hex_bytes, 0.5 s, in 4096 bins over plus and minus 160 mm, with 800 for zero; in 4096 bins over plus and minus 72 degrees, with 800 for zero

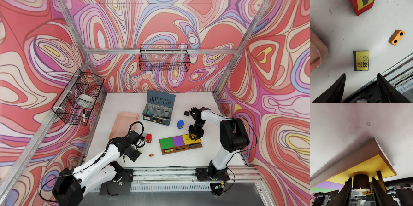R 280 842 353, -13 95 -30, 88 -2 -47, 40. L -141 828 240, 11 99 13, 76 0 -64, 61. Camera 886, 0 77 64, 100 0 0

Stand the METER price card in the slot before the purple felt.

7728085A88068328C093980080080080080080051A
